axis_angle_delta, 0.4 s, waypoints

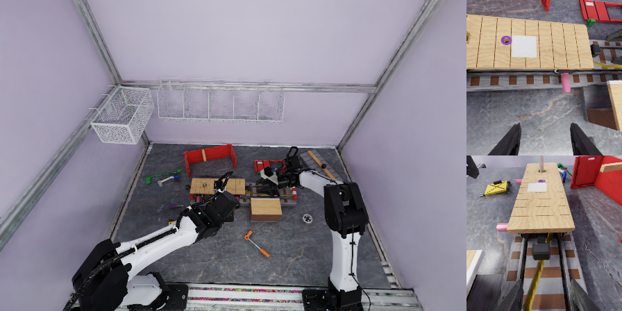R 419 -63 77, -1 92 -40, 100 0 -3, 45. L 294 87 128, 65 -16 -75, -4 -98 18, 47. Camera -51 50 859, 64 1 -77, 3 -100 1

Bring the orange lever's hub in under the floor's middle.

right position: -0.4 -0.4 3.6; rotation: -0.13 0.90 0.41 1.7; gripper: 4.5
left position: -2.5 11.8 2.5; rotation: 0.52 0.47 -0.71 22.6; gripper: 4.8
